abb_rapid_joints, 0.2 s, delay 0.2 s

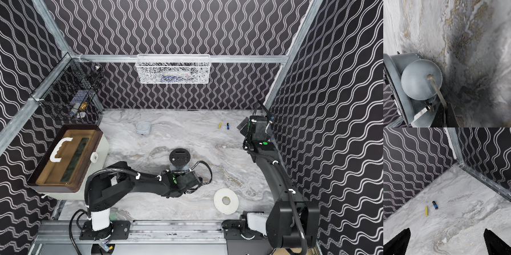R joints 0 72 56 -16 17 36, 390 -359 245, 80 -31 -52, -53 -76 -37, 95. L joints -60 111 57 -16 -37 32, 249 -3 27, 67 -1 -75, -75 -1 -67, 5. Camera -118 -55 883, 63 -1 -78, -1 -100 1
T_ROB_R: MoveAbsJ [-0.2,72.2,56.2,-16.3,17.3,36.2], vmax, fine, tool0;
T_ROB_R: g_MoveTo 94.6;
T_ROB_L: MoveAbsJ [-59.8,110.6,57.3,-15.5,-37.0,32.2], vmax, fine, tool0;
T_ROB_L: g_MoveTo 4.6;

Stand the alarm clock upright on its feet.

T_ROB_L: MoveAbsJ [-58.6,107.4,60.8,-22.6,-35.5,33.3], vmax, fine, tool0;
T_ROB_L: g_MoveTo 2.1;
